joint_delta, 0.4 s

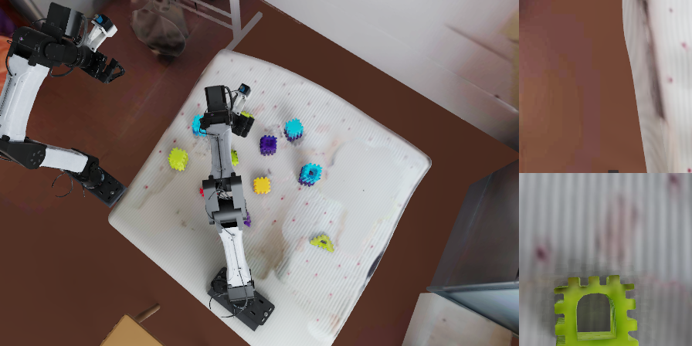R joints 44 133 113 -43 22 34, 441 33 86, 56 3 -83, 8 -100 2, 81. L joints 12 76 97 -83 6 11, 274 352 315, 48 0 -87, -1 -100 0, 94. Camera 30 -353 1234, 25 18 -95, 60 -80 0

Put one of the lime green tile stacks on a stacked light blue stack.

R503500500500497502501 L500500500500500500501
